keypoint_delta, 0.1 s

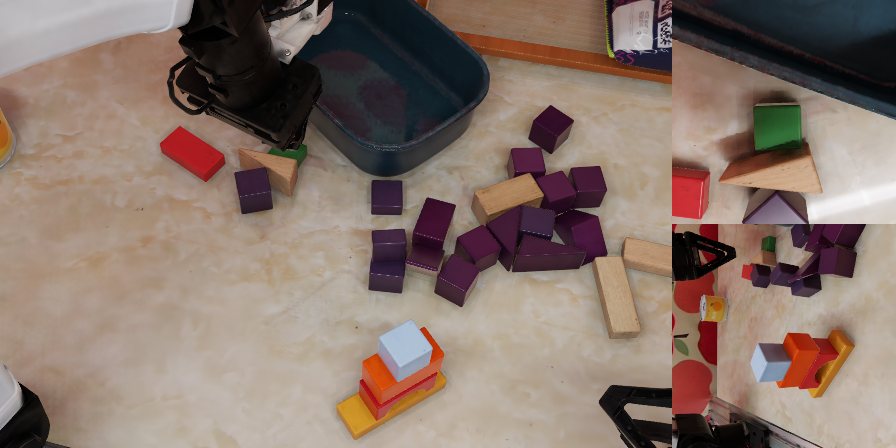R 190 536 198, -58 46 67, 49 86 -17, 44. L -58 605 497, 13 96 24, 86 1 -51, 49. Camera 699, 0 84 54, 100 0 0

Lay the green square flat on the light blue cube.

R500500500502504499498496501 L500503511509498501501499505
